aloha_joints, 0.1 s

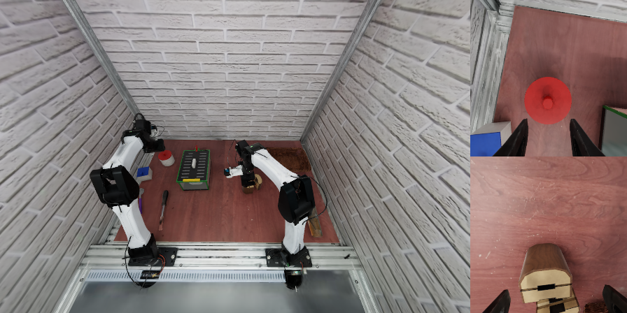R joints 28 112 99 -70 -3 -70, 351 -112 119, 7 10 -99, 99 13 8, 94. L joints 10 122 114 -52 0 0, 528 396 153, 49 8 -87, 17 -99 0, 45. Camera -52 -55 810, 62 -1 -78, 0 -100 1
[0.171, 2.130, 1.996, -0.908, -0.001, 0.001, 0.48, 0.480, 1.954, 1.727, -1.225, -0.053, -1.224, 1.00]

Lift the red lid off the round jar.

[0.172, 2.132, 1.997, -0.896, 0.004, -0.001, 0.48, 0.487, 1.982, 1.731, -1.262, 0.010, -1.239, 1.00]
